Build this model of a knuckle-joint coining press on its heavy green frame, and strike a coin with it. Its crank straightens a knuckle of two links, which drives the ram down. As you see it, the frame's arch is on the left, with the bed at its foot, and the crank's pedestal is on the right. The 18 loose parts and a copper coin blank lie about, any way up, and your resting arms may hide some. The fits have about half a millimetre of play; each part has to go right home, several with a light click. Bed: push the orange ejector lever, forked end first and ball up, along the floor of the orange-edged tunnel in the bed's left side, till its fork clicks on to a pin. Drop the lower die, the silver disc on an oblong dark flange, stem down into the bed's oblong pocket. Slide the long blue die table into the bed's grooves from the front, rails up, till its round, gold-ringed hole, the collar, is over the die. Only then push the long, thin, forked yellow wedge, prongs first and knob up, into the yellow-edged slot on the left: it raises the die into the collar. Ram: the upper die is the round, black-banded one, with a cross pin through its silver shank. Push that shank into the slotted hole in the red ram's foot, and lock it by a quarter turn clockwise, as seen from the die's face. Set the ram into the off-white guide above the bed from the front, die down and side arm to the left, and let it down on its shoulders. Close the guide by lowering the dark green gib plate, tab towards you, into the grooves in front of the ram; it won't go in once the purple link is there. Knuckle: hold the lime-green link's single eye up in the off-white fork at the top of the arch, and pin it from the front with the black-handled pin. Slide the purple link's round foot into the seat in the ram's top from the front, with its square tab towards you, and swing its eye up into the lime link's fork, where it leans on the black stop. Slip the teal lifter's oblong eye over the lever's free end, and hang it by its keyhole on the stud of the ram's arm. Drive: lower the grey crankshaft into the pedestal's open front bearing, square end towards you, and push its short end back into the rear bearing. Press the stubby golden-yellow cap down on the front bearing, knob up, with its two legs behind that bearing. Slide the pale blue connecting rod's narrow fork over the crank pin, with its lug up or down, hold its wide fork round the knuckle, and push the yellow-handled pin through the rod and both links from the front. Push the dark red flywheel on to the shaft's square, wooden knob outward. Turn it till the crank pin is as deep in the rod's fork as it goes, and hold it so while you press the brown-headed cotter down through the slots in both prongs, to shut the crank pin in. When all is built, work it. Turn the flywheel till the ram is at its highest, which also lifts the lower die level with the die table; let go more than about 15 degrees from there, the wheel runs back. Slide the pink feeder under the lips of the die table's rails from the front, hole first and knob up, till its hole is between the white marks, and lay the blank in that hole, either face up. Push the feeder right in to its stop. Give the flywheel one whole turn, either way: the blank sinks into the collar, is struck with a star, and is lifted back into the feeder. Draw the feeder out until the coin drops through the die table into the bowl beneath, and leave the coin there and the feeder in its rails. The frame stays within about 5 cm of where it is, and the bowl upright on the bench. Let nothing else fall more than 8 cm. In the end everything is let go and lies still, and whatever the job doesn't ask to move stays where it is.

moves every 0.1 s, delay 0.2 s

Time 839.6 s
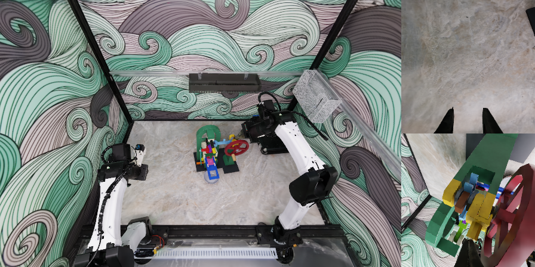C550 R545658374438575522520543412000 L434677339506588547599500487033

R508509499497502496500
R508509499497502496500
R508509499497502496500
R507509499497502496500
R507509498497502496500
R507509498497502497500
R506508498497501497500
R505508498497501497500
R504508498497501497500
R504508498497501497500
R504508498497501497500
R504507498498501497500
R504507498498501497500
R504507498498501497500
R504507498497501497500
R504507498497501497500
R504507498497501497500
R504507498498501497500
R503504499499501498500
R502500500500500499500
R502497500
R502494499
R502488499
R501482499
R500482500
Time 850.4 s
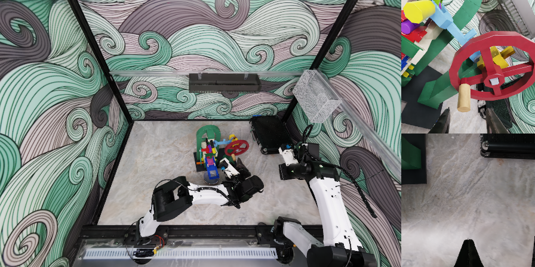C550 R596676341492588547599501515000 L544679354501518598568428513042

L499502500
L499502500
L499502500
hold
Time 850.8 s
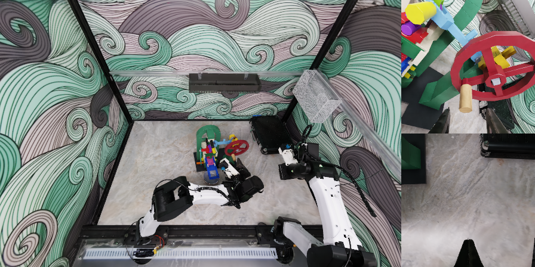C550 R596676341492588547599501515000 L544679354500518598569429513042

hold
hold
L500502504
L500503509
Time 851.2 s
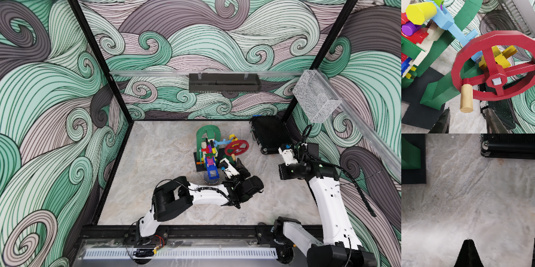C550 R596676341492588547599501515000 L544679355500518598570429513042

L500504513
L502504513
L505503509
L507502507500503497500
L507501506500503497500
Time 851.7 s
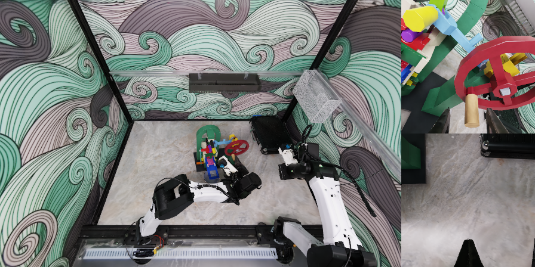C550 R596676341492588547599501515000 L542680359497518598571431515042

L507501506500503497500
L506501506500502497500
L507501505500502497500
L507501505500503497500
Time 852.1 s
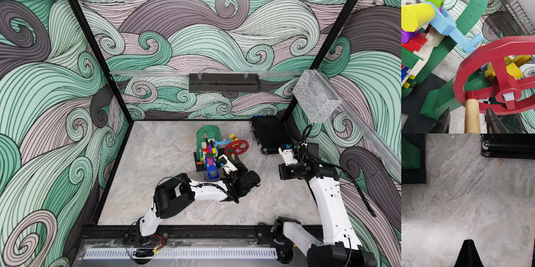C550 R596676341492588547599501515000 L542681361497518598571431514042

L507499504500503496500
L507497503500503496500
L507498501500503496500
L507498500500503496500
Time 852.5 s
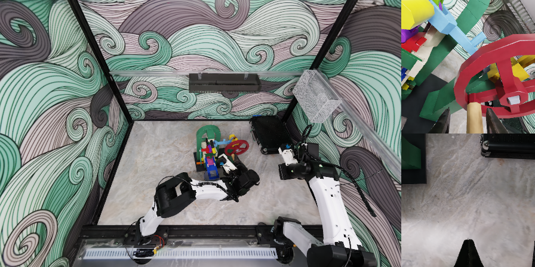C550 R596676341492588547599501515000 L542682362497518598571431514042

L507498500500502496500
L506498500500502497500
L506499500500502497500
L505498500500502497500
